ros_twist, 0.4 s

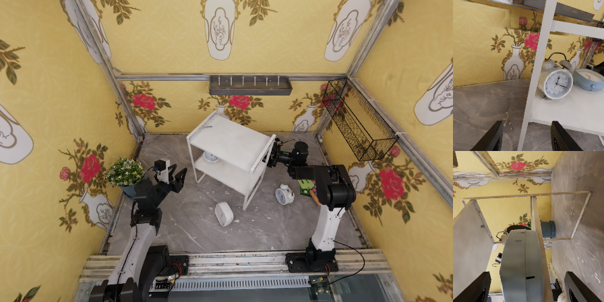R 447 -124 182, 27 96 -1, -5 0 -100, 72. L 315 240 242, 89 -45 -7, -44 -89 14, 50. Camera -130 61 894, 64 -2 -77, -2 -100 1

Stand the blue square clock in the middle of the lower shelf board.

right_twist: {linear: {x: 0.004, y: 0.029, z: -0.001}, angular: {x: -0.02, y: 0.01, z: 0.00}}
right_gripper: {position: 0.072}
left_twist: {linear: {x: 0.000, y: 0.000, z: 0.000}, angular: {x: 0.00, y: 0.00, z: 0.00}}
left_gripper: {position: 0.050}
